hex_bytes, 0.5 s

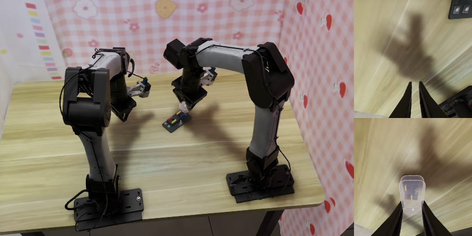R 31 893 774, -9 99 8, 66 12 -74, 36. L -180 909 732, 0 100 -4, 64 -3 -77, 16. Camera 980, 0 78 62, 100 0 0

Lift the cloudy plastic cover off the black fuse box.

A7F99287B7368047F4AB2A4897880E80C7EA7EED61
